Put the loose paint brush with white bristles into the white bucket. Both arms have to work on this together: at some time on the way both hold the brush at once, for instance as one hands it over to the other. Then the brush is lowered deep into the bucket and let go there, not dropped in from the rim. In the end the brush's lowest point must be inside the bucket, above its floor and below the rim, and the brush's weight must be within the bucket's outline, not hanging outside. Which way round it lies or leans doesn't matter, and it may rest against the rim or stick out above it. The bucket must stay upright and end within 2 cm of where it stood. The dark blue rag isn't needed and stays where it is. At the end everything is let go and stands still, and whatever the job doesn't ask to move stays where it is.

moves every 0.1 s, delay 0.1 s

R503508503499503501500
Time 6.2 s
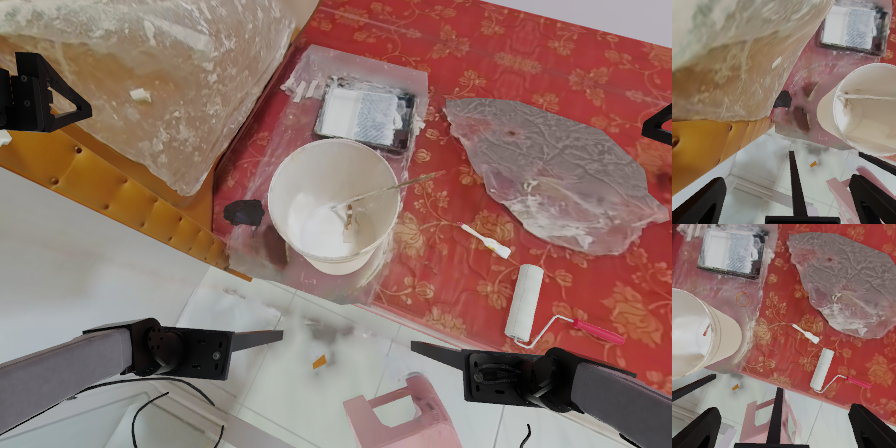C571 R588564298501588548600501496092 L413563307502588547600500496092

R506515506497507502500
R511526511495512503500
R515531515495517504500
R518537517495520504500
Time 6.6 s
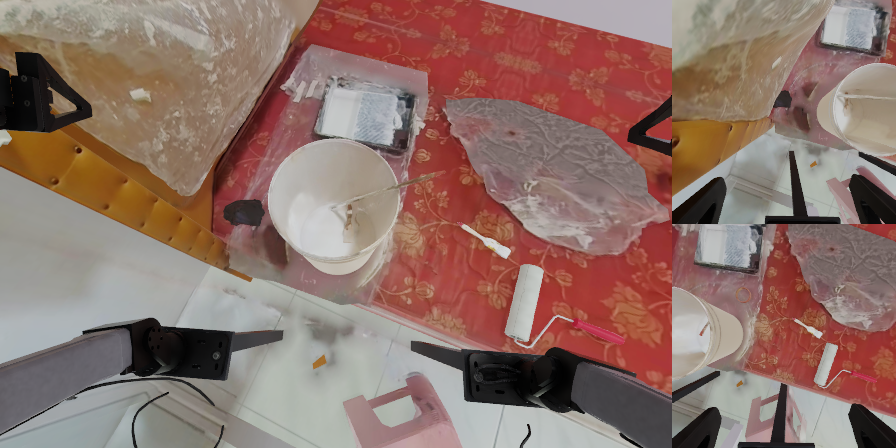C571 R589570299500590543600504492092 L413563307502588547600500496092

R520537518496522503500
R521536518497523503500
R522535519497524502500
R522535518497524502500
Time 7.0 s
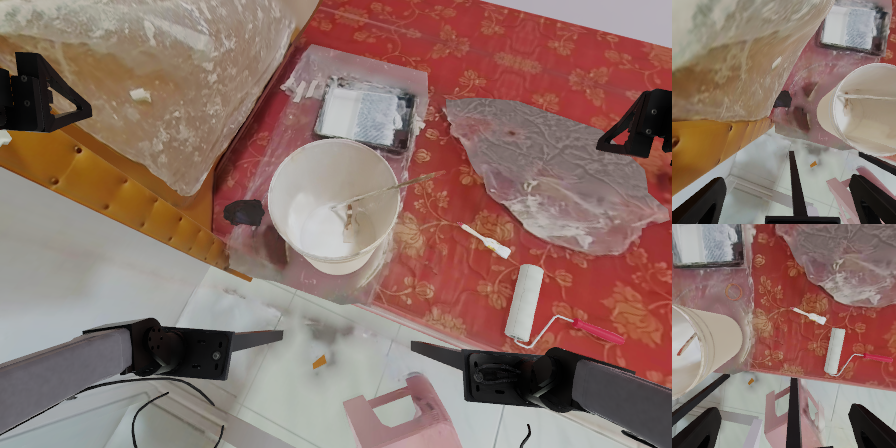C571 R592584303502594535596508474092 L413563307502588547600500496092

R522536517497523502500
R522538515497523502500
R521538514497523501500
R520539514497523501500
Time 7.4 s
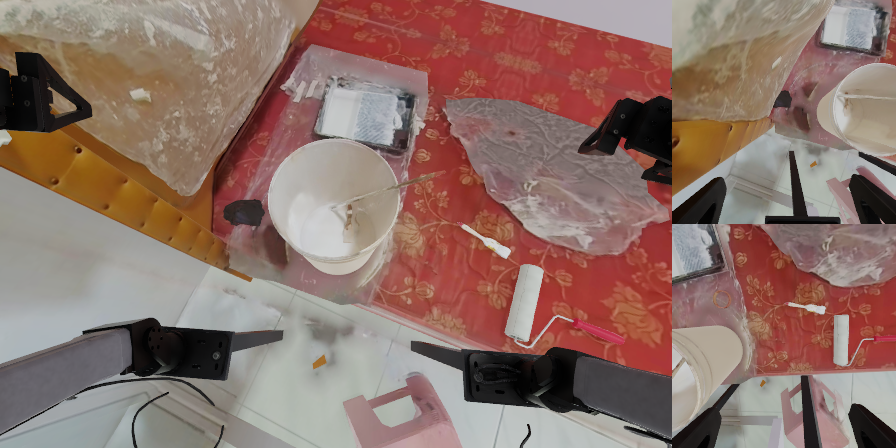C571 R597597307505596528589509455092 L413563307502588547600500496092

R520539514497523501500
R520539513497524501500
R521540511497524501500
R520541510497524501500
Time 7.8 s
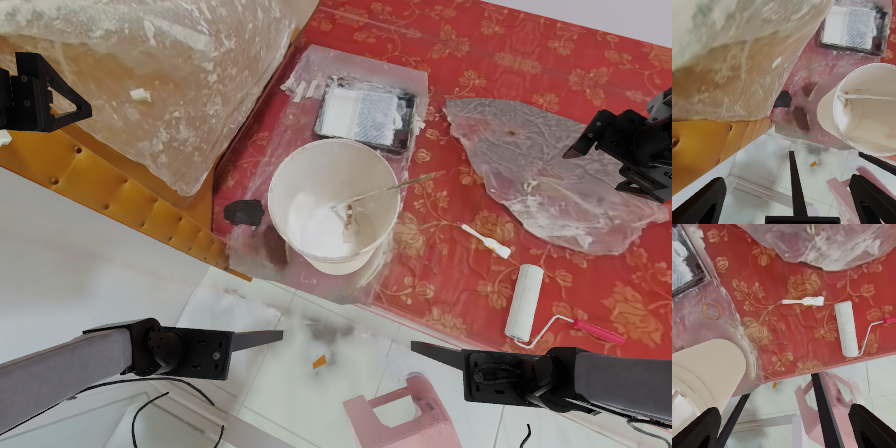C571 R600610311507597522578508438092 L413563307502588547600500496092

R519541509497523500500
R519542508497523500500
R518542508497523500500
R519543506497523500500
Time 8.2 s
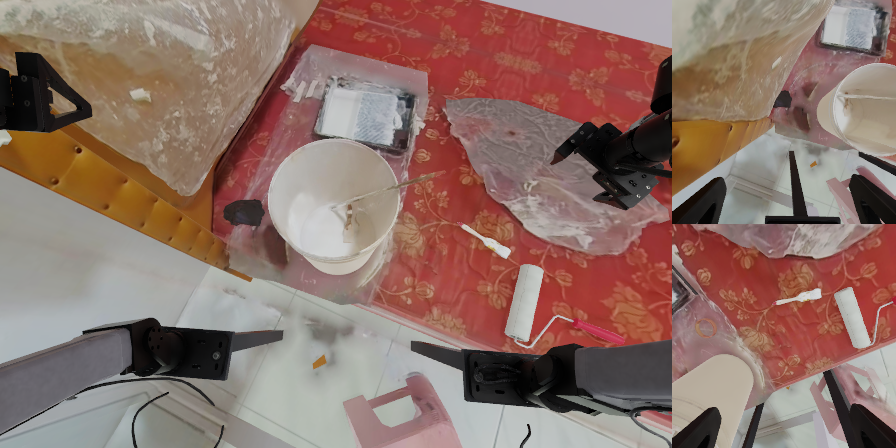C571 R604623314508598516564507424092 L413563307502588547600500496092

R518543505497523500500
R517544504496523500500
R517544503496523500500
R517544503496522500500
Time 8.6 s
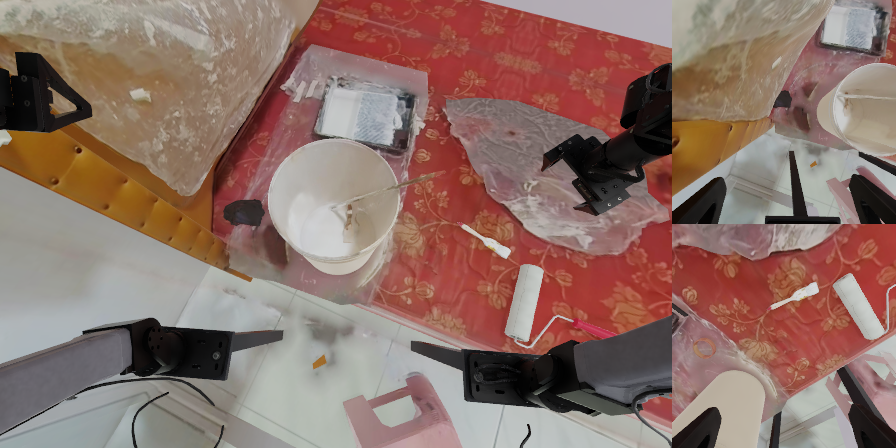C571 R607637316508599510548505412092 L413563307502588547600500496092

R517543503497522499500
R517542503498522499500
R517541504498522498500
R517542503498522498500
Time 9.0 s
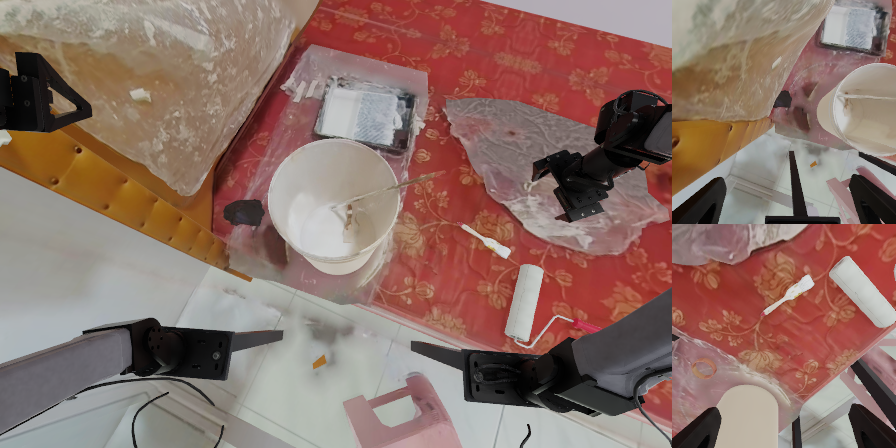C571 R609652317507600505530503405092 L413563307502588547600500496092

R518541504498522498500
R518540505499522498500
R519540506499522498500
R518541504499522498500
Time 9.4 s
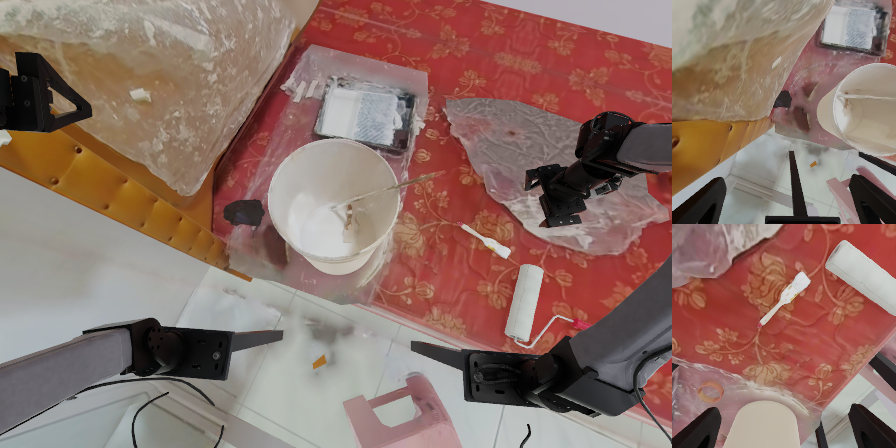C571 R612666317506600501512501401092 L413563307502588547600500496092

R517542503498522498500
R515542501498522498495
R515542501498522498495
R515543499499522498500
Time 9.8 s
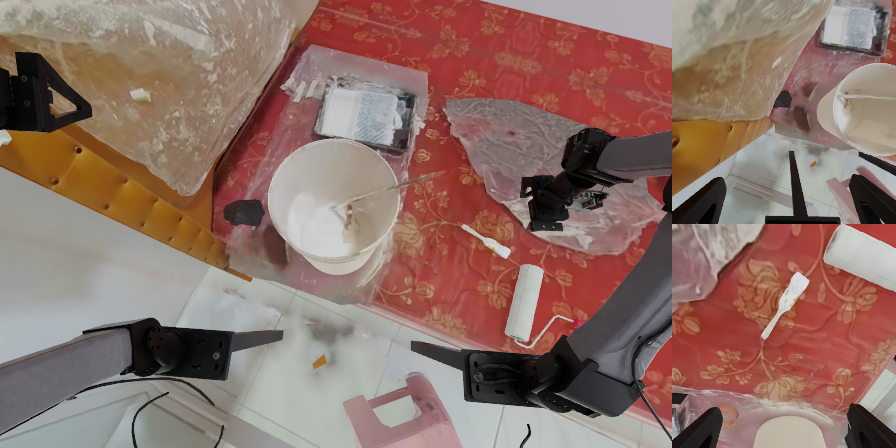C571 R615680319506600499493500400089 L413563307502588547600500496092

R515544498499522498500
R514544497498522498500
R514544497498522499500
R513544496499521499500
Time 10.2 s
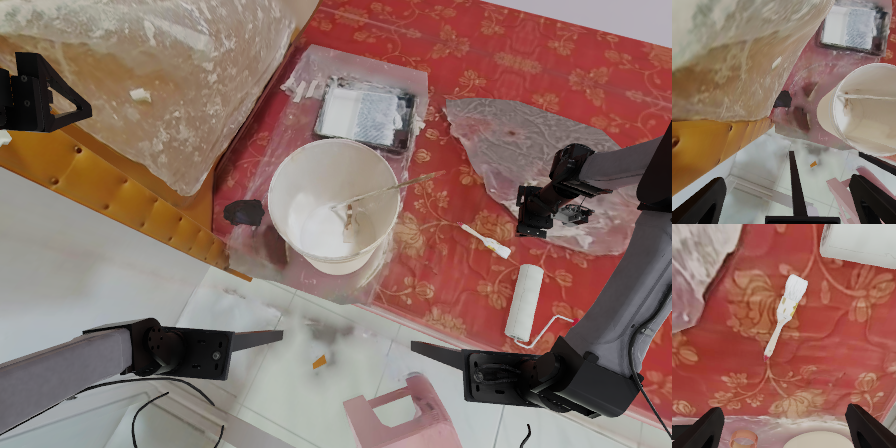C571 R617694319505600498474500403087 L413563307502588547600500496092

R512545494499521499500
R510546492498520499500
R509546492498520500500
R507543492498517500500
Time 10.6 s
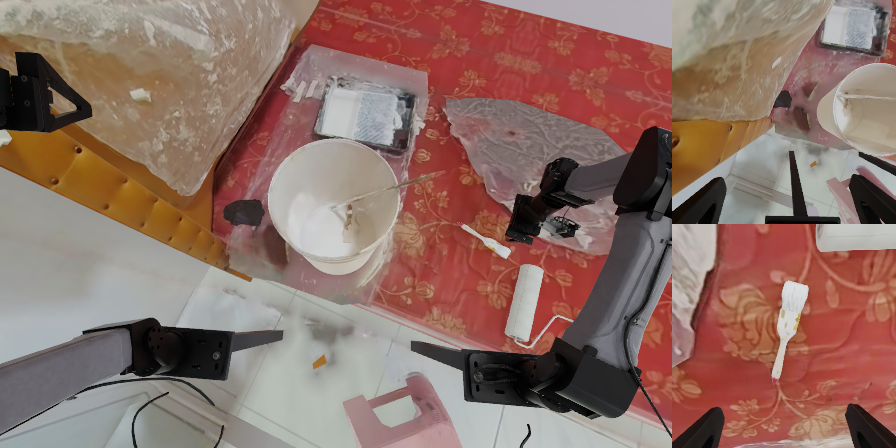C571 R620708319505600498457500409087 L413563307502588547600500496092

R506537491498515500500
R505532491498512500500
R503521492498509500500
R502518492498507500500
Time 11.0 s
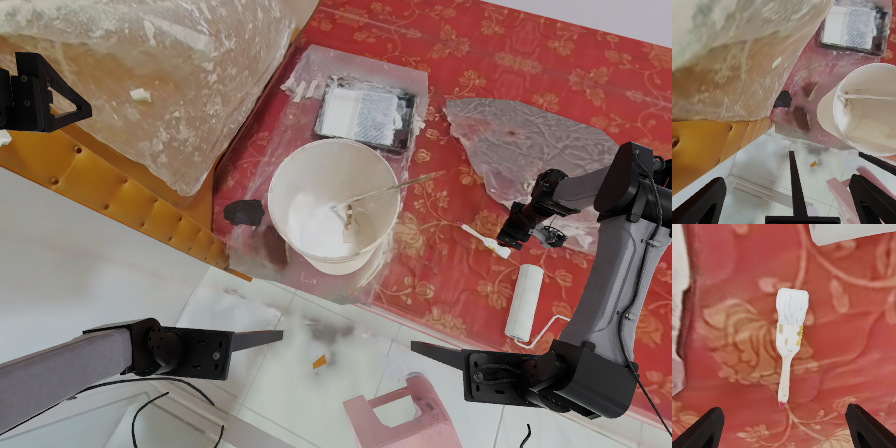C571 R621719318505600498447501415087 L413563307502588547600500496092

R502516492498506500500
R502518492497505501500
R501518489497504501500
R500517488496504501500
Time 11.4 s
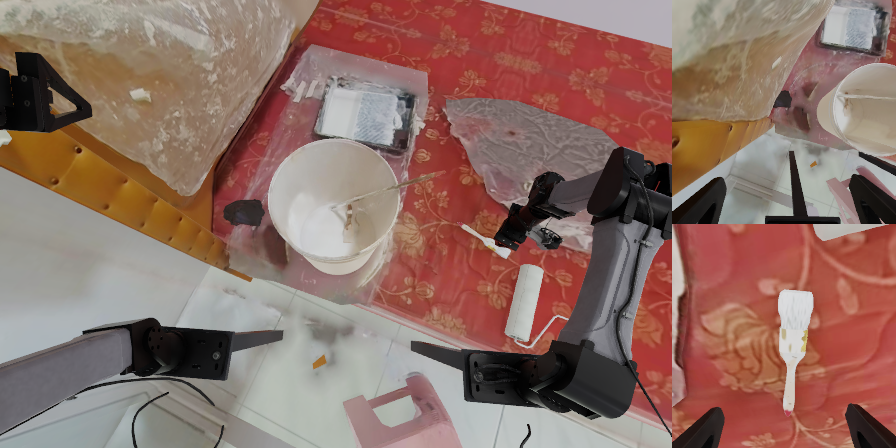C571 R622723319506600499444503417087 L413563307502588547600500496092

R500515487496504501500
R500515489496504501500
R500515489497504501500
R500512489496503501500
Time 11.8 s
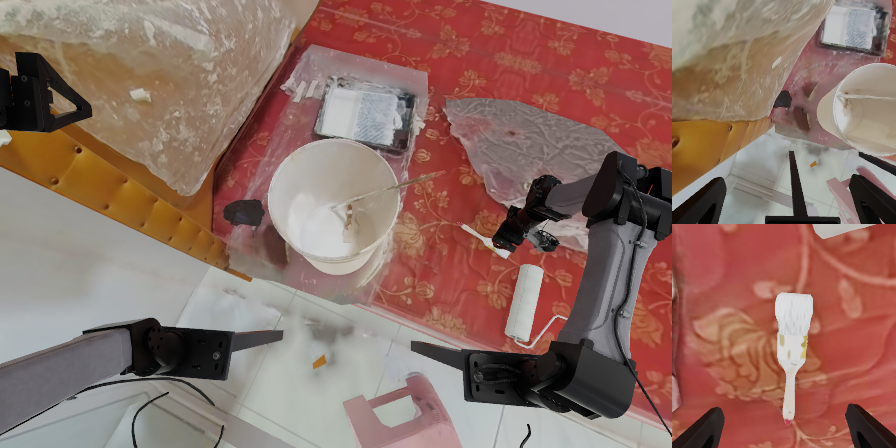C571 R622726318506600499443502418087 L413563307502588547600500496092

R500510488496503501500
R500507489496503501500
R500506489496503501500
R500506489496503501500
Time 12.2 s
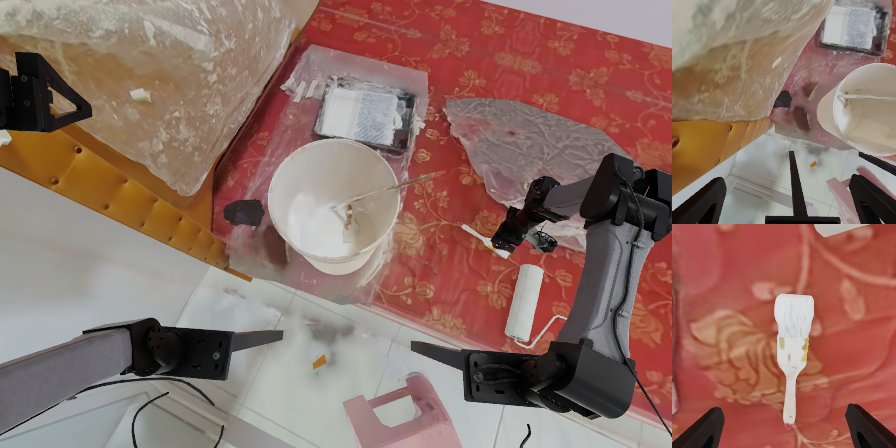C571 R622727318506600499443503418087 L413563307502588547600500496092

R500506489496503501500
R499506489496502502500
R498504489496501502500
R497502491496500501500
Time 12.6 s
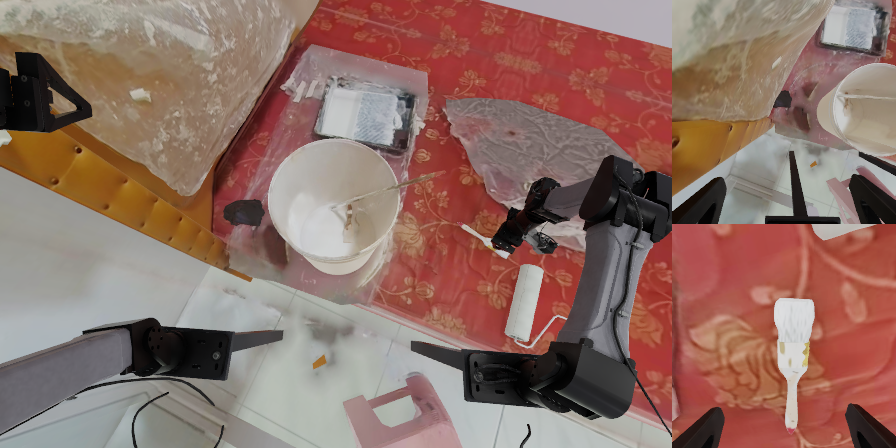C571 R623728318506600499441502419087 L413563307502588547600500496092

R497500493497500501500
R498500496
R498500497
R499500498
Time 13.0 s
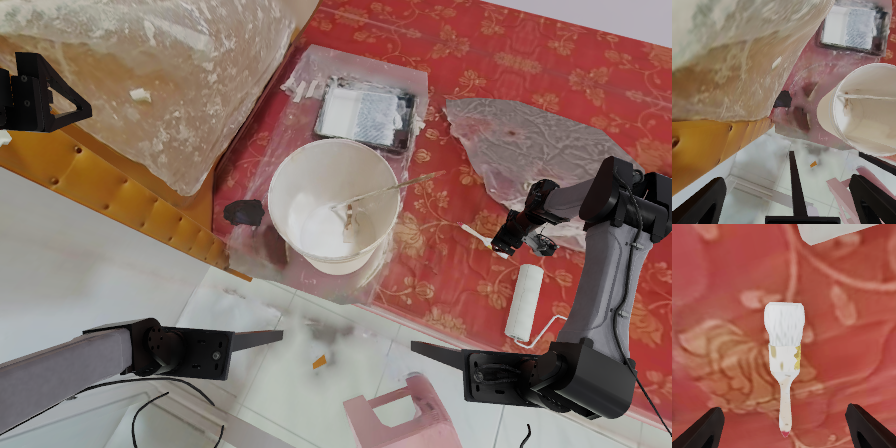C571 R622728316505600496441500420087 L413563307502588547600500496092

hold
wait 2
R501511500
R502522499
R501520499
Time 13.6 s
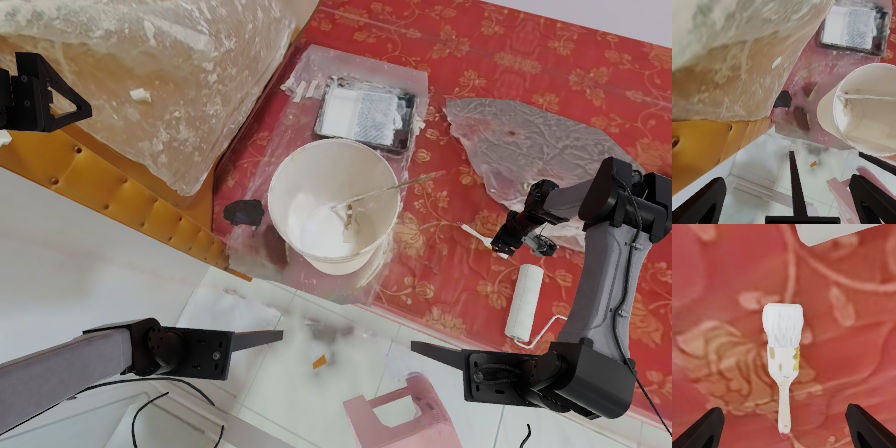C571 R623730316505600496441500420087 L413563307502588547600500496092

R500520497
R502517500
R505517505
R504512502
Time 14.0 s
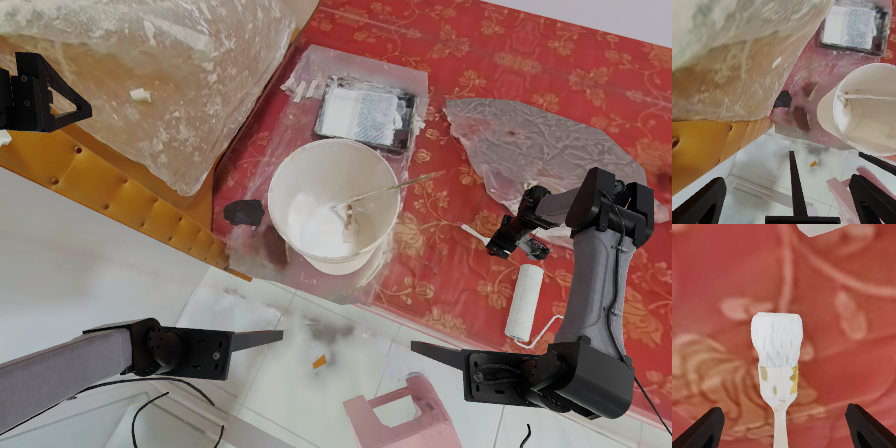C571 R622737315505600495441499420087 L413563307502588547600500496092

R502510499
R503509499
R504509501
R504509501
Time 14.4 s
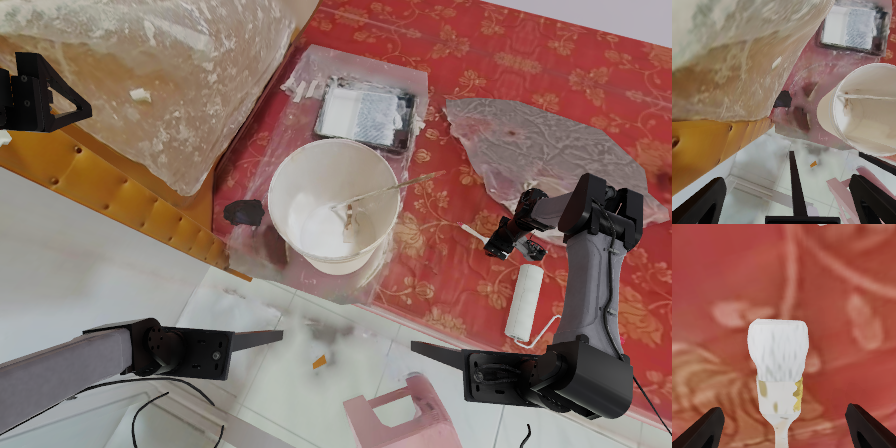C571 R623741315505600495441499420087 L413563307502588547600500496092

R503509500
R503509500
R503508499
R503504499
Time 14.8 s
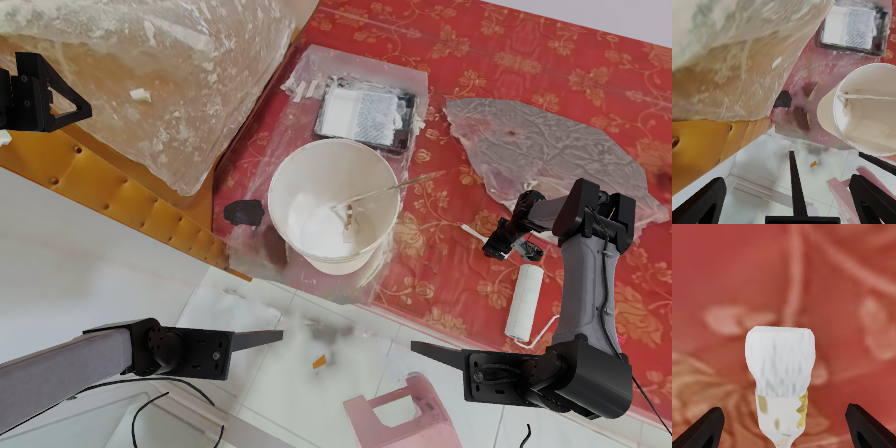C571 R623744315505600496441499420087 L413563307502588547600500496092

R503501500
R503500501
R503500501
R503499502
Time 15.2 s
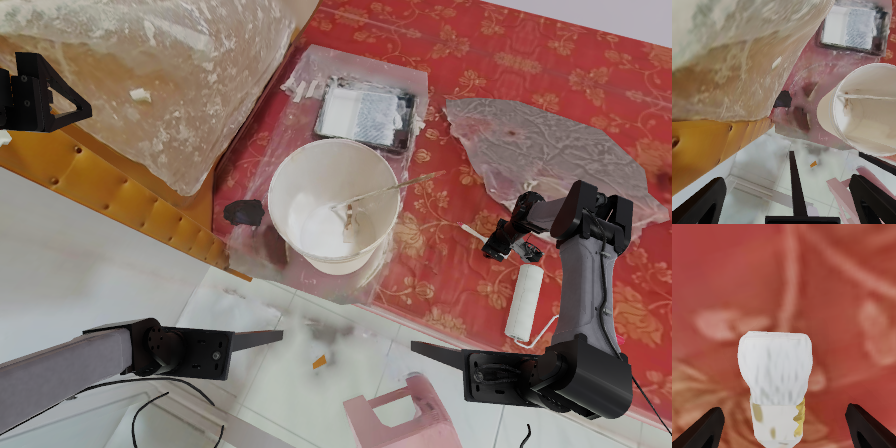C571 R623745315505600495440499420087 L413563307502588547600500496092

R503500501
R502500501
hold
hold
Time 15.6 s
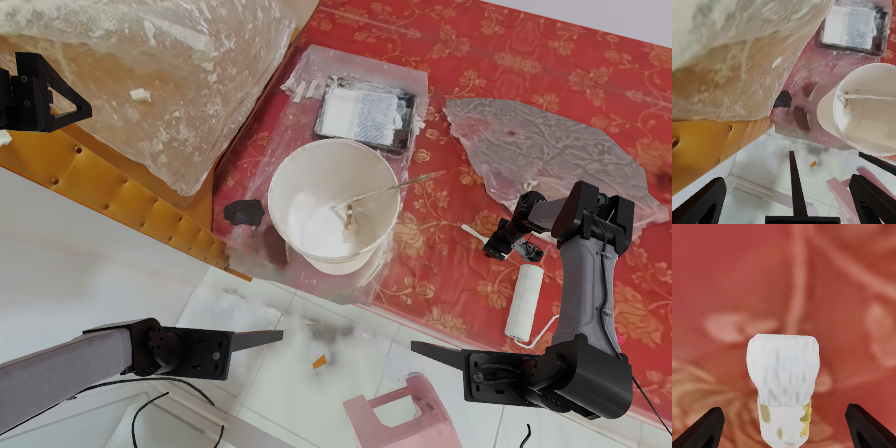C571 R624745315505600496440500420087 L413563307502588547600500496092

hold
R499500499500500500460
R499500499500500500460
R499500499500500500460
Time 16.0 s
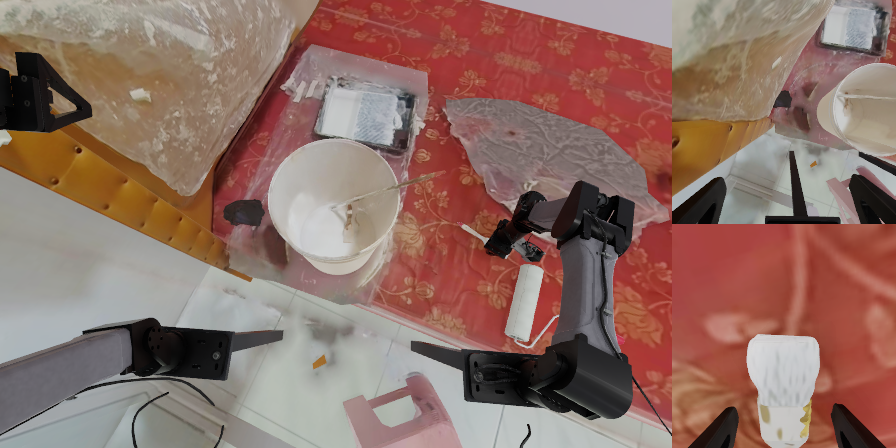C571 R624745315505600496440500420058 L413563307502588547600500496092

R499500499500500500460
R499500499500500500462
R499500499500500500469
R499500500500500500469
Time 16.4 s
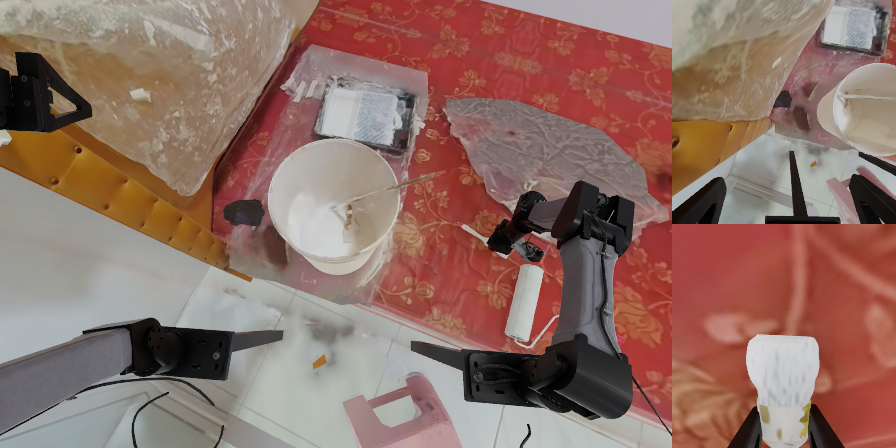C571 R624745315505600496440500420032 L413563307502588547600500496092

R499500500500500500469
R504491509502500499490
R509483518504500498490
R514473526506500497490
R519462535507500496490
R522450541509500496490
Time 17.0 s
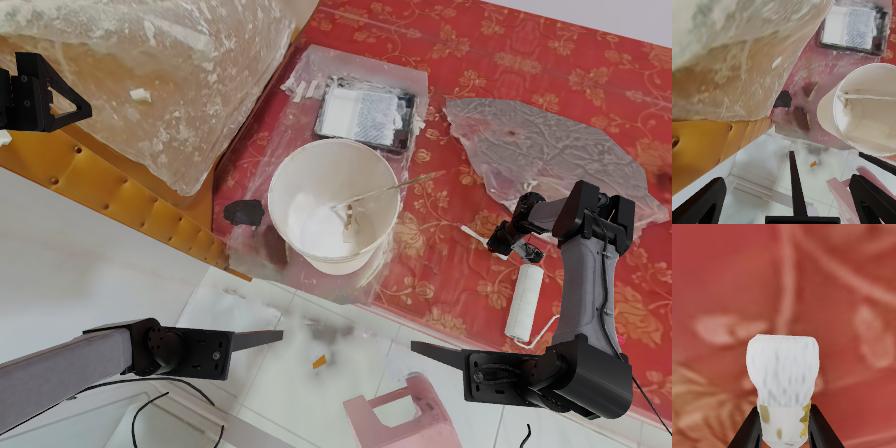C571 R623744314504600494440498420032 L413563307502588547600500496092

R524440545510500495490
R521434539509500495490
R518434533508500496490
R515443527507500496490
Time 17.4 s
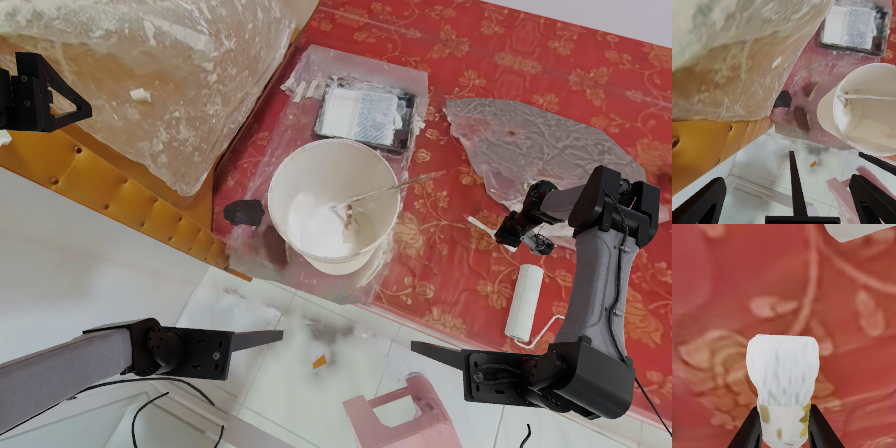C571 R625732319506600497440501420032 L413563307502588547600500496092

R510445528507499497490
R504445529506498499490
R499441530506497500490
R500450529506497500490
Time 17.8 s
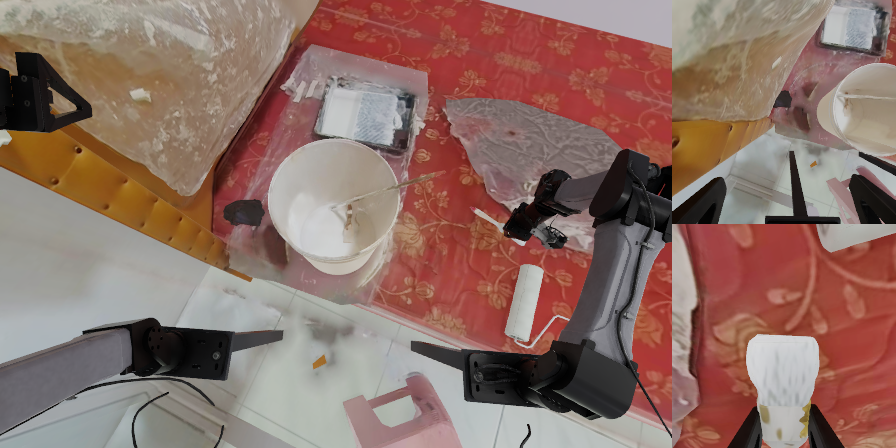C571 R626720320506600498440502420032 L413563307502588547600500496092

R490453530505495502490
R478456532504493505490
R467454531503491507490
R473459529504493506490
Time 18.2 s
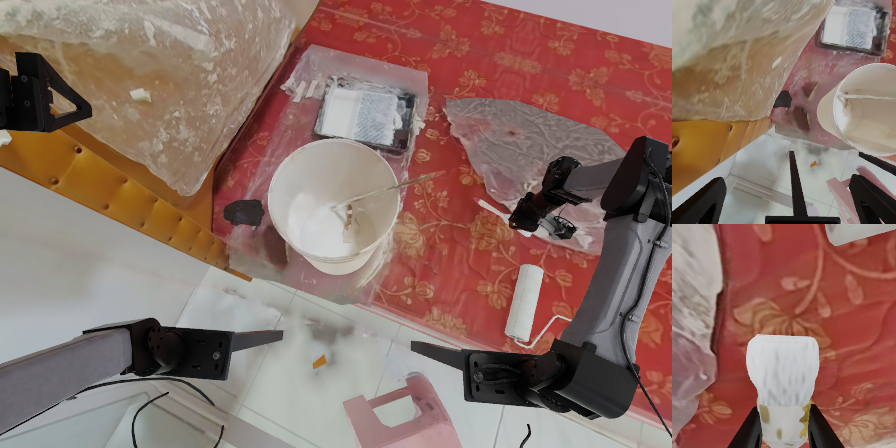C571 R624711325505600499443502418032 L413563307502588547600500496092

R473457529504493507490
R472456528504493507490
R469456527504492508490
R463452531505491508490
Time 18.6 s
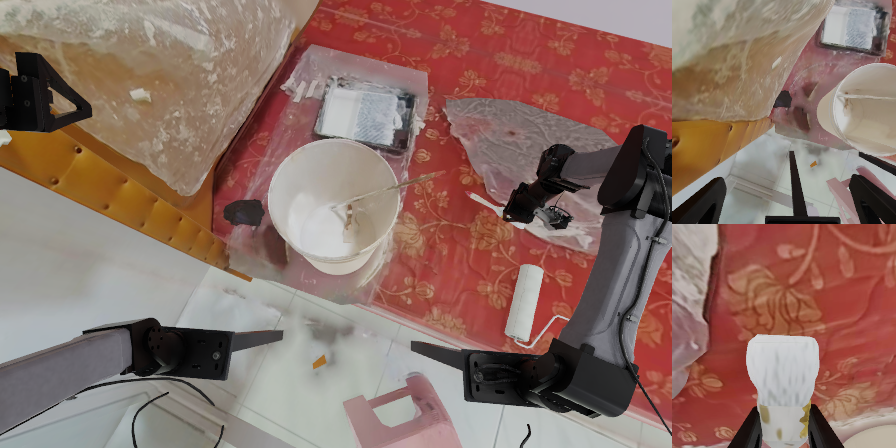C571 R616704328500600499448499415032 L413563307502588547600500496092

R461451531505491509490
R463453528504492509490
R463453526504492509490
R462452527504492509490
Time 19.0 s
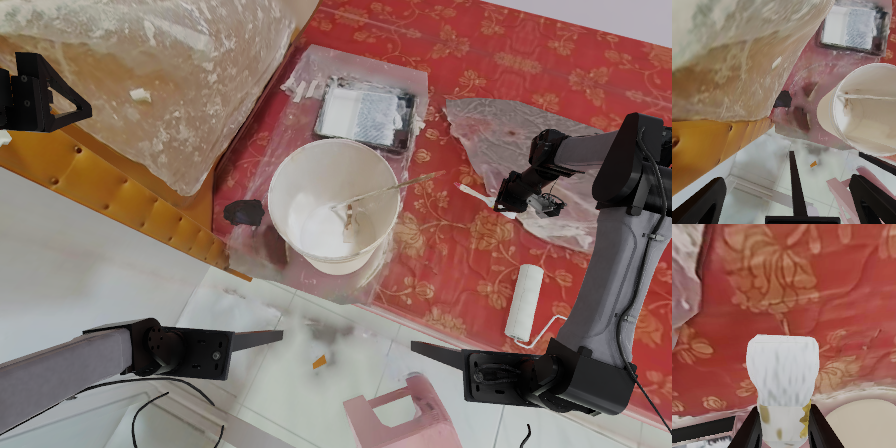C571 R606697332493600498455495411032 L413563307502588547600500496092

R465451529505493508490
R463448532507492508490
R462446532507492509490
R464447530507493509490
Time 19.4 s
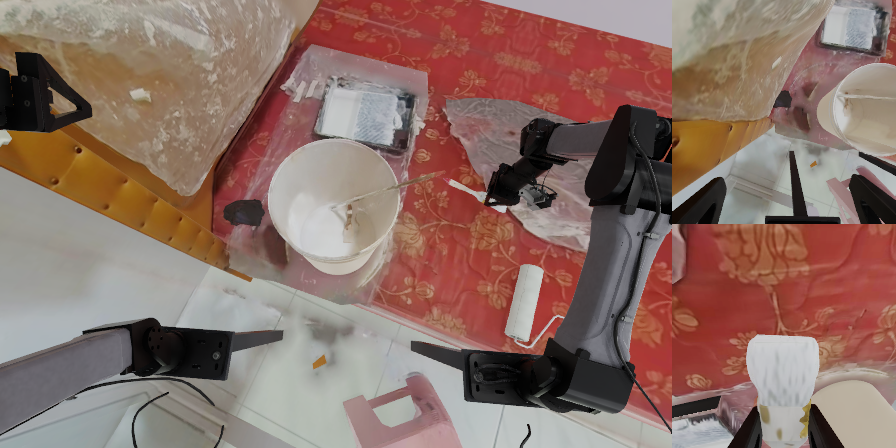C571 R597690334488599496462491408032 L413563307502588547600500496092

R462446530507493509490
R460445529507493509490
R461447527507493509490
R459445527507492509490 L503501501500502500500
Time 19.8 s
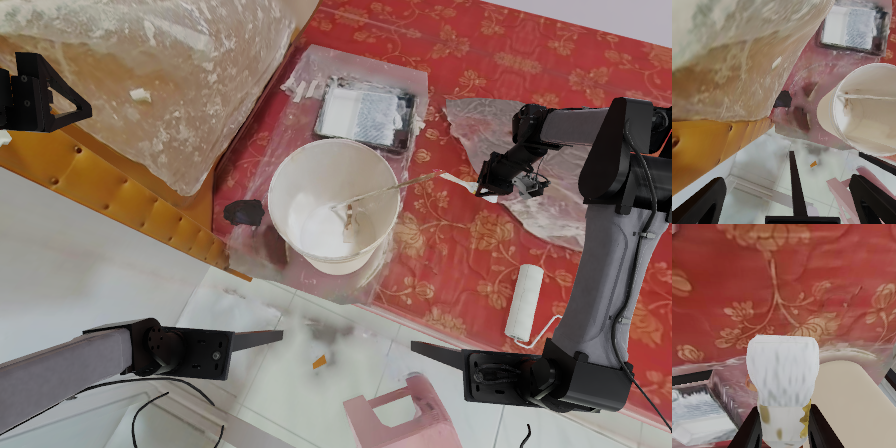C571 R587682338482598496469490405032 L413563307502588547600500496092

R458444527507492509490 L505503502500503500500
R460445526507493509490 L507504502500504500500
R458444525508493509490 L511506504500507501500
R457442523508493510490 L515506506501510501500
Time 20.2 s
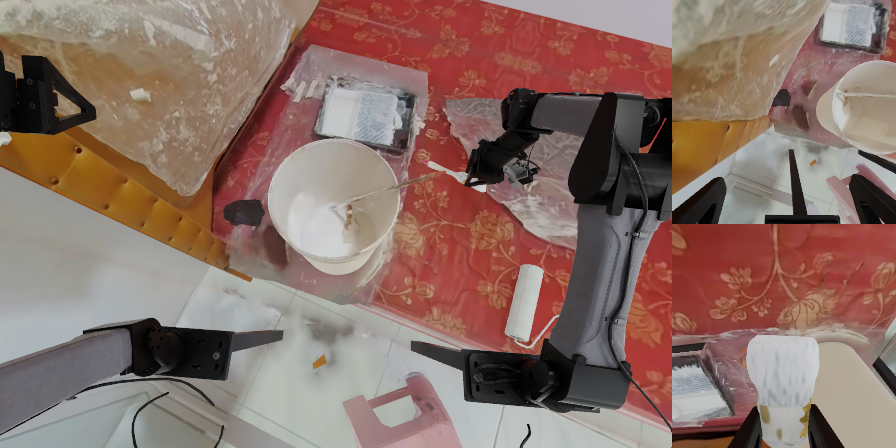C571 R577675342477597496476490403032 L414565307503589546600500494092

R459444522508493510490 L515505507502510501500
R457442523508493510490 L519508509502513502493
R455441521509493510490 L524510511503515502493
R457443519508493510490 L525509511503516502500
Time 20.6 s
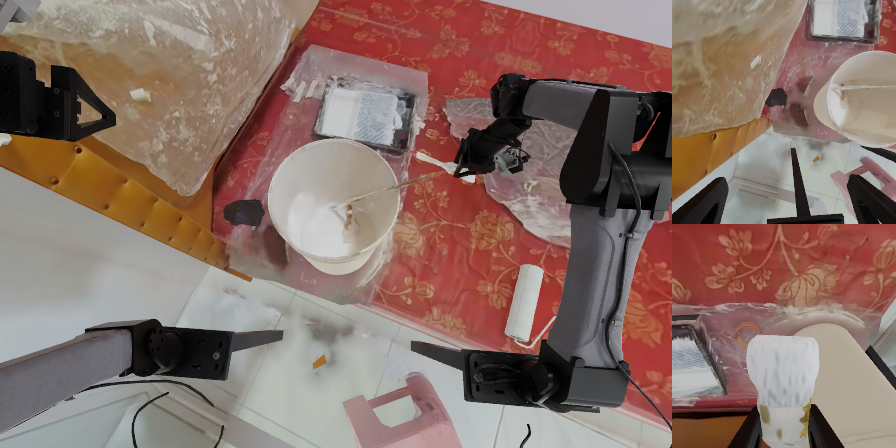C571 R568667345472596496483491402032 L419568308506590544599501484088

R455441518509493510490 L526509511504516501500
R454440519509493511490 L527509512504517501500
R458443517509494510490 L526510511503516501500
R455441516509493511490 L528510511504518501493
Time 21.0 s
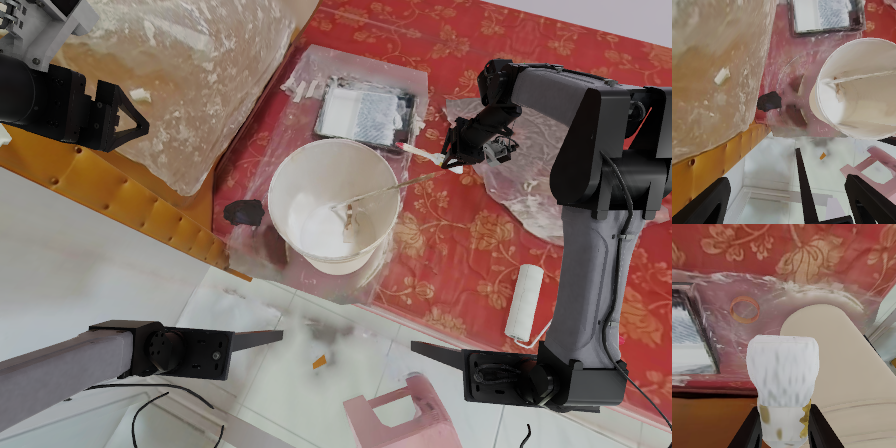C571 R558660347467595497490493401032 L426572310511590543595504469086

R453440514509493511490 L530512512504518500493
R458443513509494511490 L528512511503517500500
R455442511509493511490 L531513512503518500500
R452441510509493512490 L534514513503520500500
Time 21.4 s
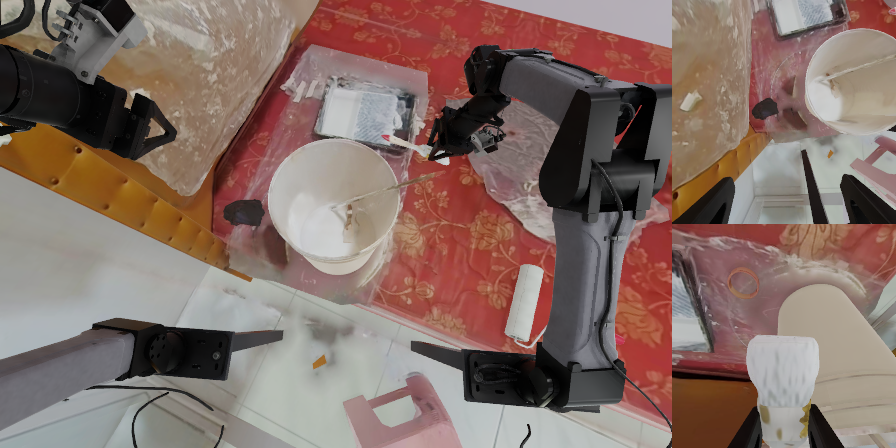C571 R548654349463593497496495400032 L434576312515589542589506455079

R460446510509494511490 L529512510502516499500
R457446508509493512490 L531514510502517499493
R455445506509493512490 L534515510503519499493
R450442505510492513490 L541519510503522500492
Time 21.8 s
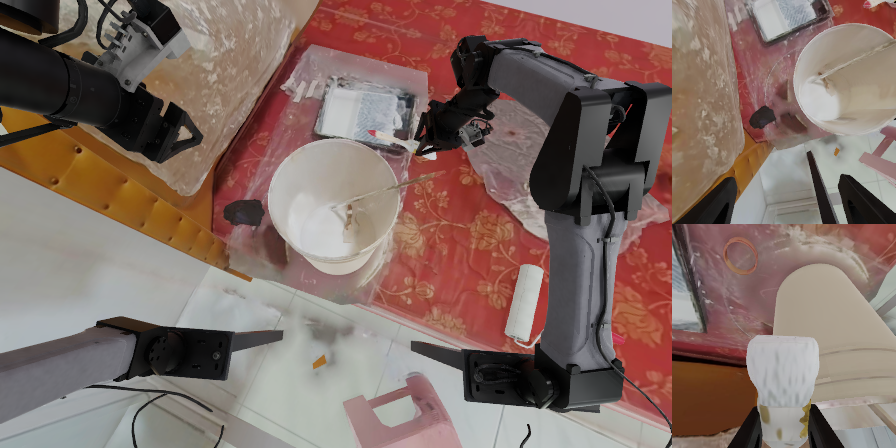C571 R539649349458591497502498400032 L441581315520589540581508441075

R445440503511491514490 L543521511503523500500
R443440499511490516490 L543521511504523499494
R443441498511489517490 L542520510504523499500
R444446495511489518490 L542520509505524499495
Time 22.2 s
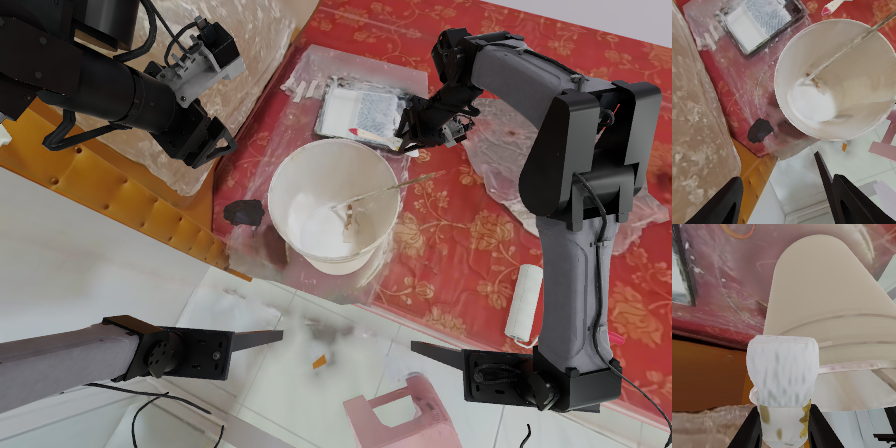C571 R527643347452588496510501401032 L453588317526590536566511426066

R444451491511488518490 L543520509505524499500
R456457495510491516490 L532514507504518498500
R458461495511491516490 L530512506503516498500
R461464496511492517490 L528511505503515498500
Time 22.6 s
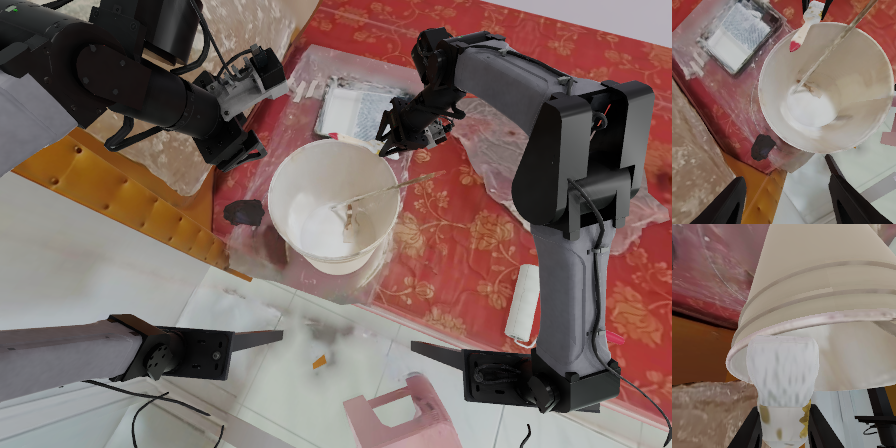C571 R515639342446583492519503402032 L463594319531589533551514415063

R462465495511492517490 L530513503503515498500
R466463500511493516490 L523511502501512498500
R468463502511493516490 L519509501501510498493
R472464502511494515490 L516507501501509498493
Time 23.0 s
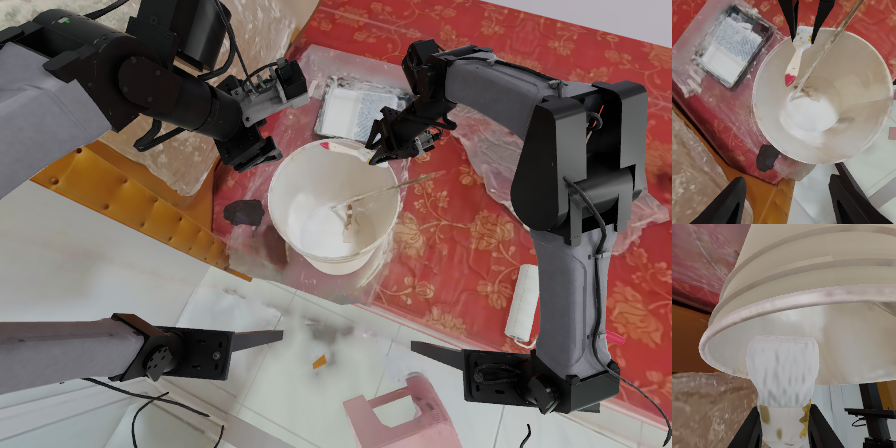C571 R510640338441580489523504403032 L468597320534589532541516410061

R473465500510494515490 L517506500501509498500
R473465500510494514490 L516507499500508498500
R473464501510494514490 L515507499500507498500
R474463501510494514490 L514507499499507498500
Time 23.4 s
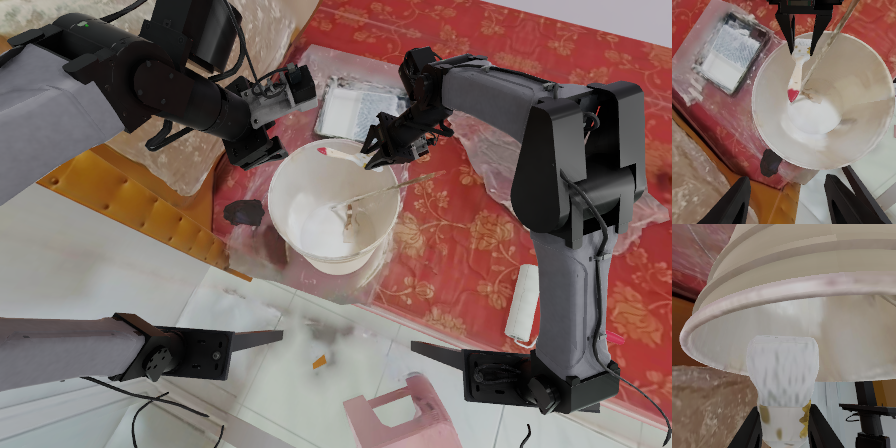C571 R508641335438577488526506404032 L471599321535588531536518409056

R475464501509495514490 L513507499499507498500
R475464502509495514490 L513508499499507498500
R477463504509496513490 L512505499500506498500
R478463505510496512490 L511503498500505497500
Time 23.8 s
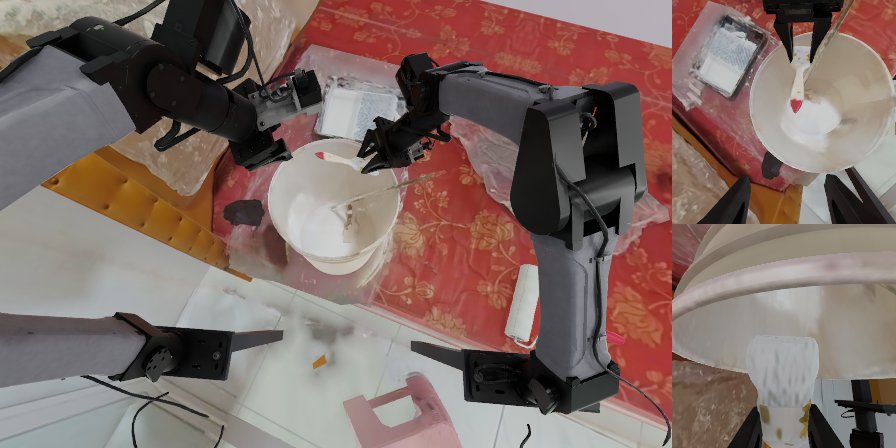C571 R506641333435575486528507404032 L473600321535588530533519407056

R480462506509496511490 L509503498499504497500
R481462507509497511490 L508504497498504498500
R481462507509497510490 L508503497498503498500
R482462507509497510490 L507503497498503498500
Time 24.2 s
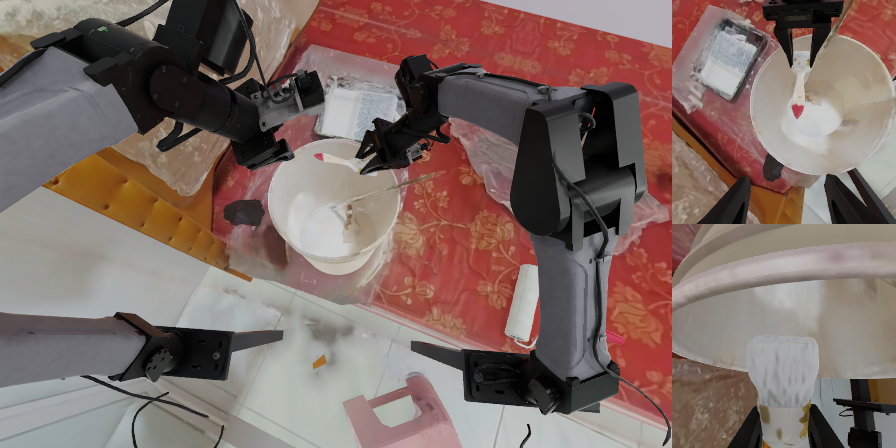C571 R505641333434574487528508404032 L474600321536588530532519407056

R484466506508497509490 L506502498499503498500
R488476505506498507490 L504501499
R494489504503499504490 L503501500
R498498504
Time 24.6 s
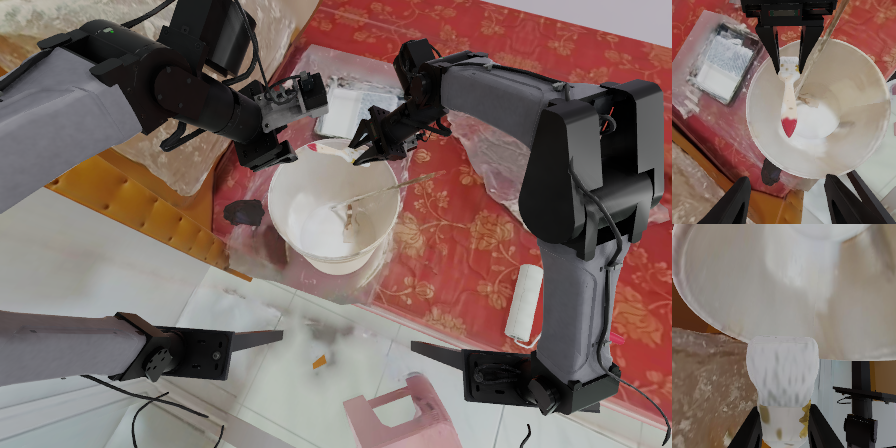C571 R501632333429570489530516406032 L475600321538588529530518406056

R500501503
R501502503
R501503502
R501504501
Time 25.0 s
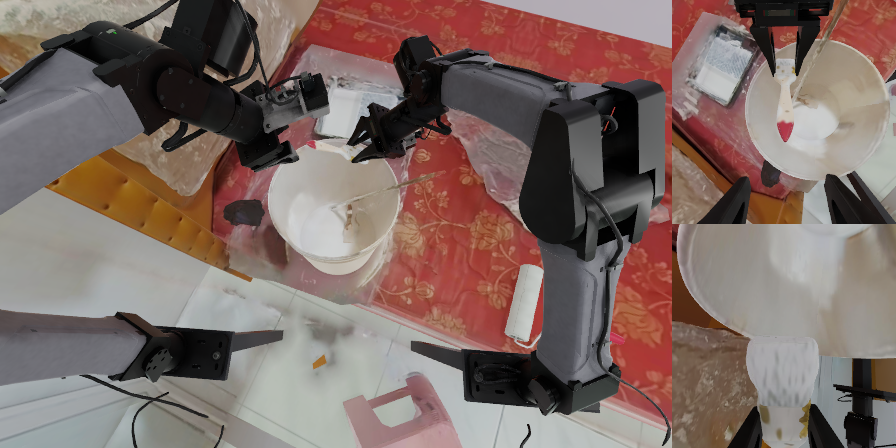C571 R500631334428569490530517406032 L475601321539588528530517406056

R501504500
R501504500
R502505500
R502505500
R501505499
R501505499
R501505499
R502505499
R502505500
R501504499
R501504499
R501504499 L508506504
R501504499 L516512508
